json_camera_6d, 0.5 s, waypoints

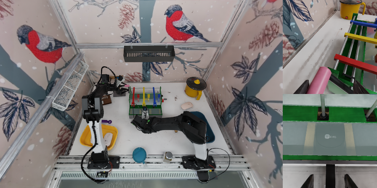R 32 195 888, 2 -11 99, 100 -2 -2, 44. L -128 -55 963, 87 -3 49, 37 71 -60, 64. Camera 848, -1 -66 -75
{"right": {"position": [0.032, 0.195, 0.888], "rotation": [-0.026, -0.993, -0.113, 0.999, -0.024, -0.024], "gripper": 0.044}, "left": {"position": [-0.128, -0.055, 0.963], "rotation": [0.327, -0.703, -0.632, 0.366, 0.711, -0.601], "gripper": 0.064}}

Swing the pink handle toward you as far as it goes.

{"right": {"position": [0.031, 0.195, 0.897], "rotation": [-0.013, -0.994, -0.113, 1.000, -0.013, -0.004], "gripper": 0.044}, "left": {"position": [-0.127, -0.021, 0.914], "rotation": [0.332, -0.710, -0.621, 0.387, 0.703, -0.597], "gripper": 0.064}}
